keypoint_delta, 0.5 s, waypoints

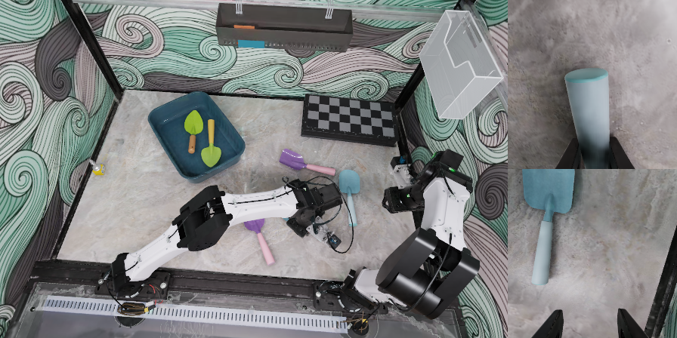R 404 761 329, -3 97 24, 99 1 11, 46. L 174 876 300, 23 97 4, -69 19 -69, 23. Camera 893, 1 87 50, 100 -1 0

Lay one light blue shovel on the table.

R499500500503501500503499500 L499483497516496506484506474
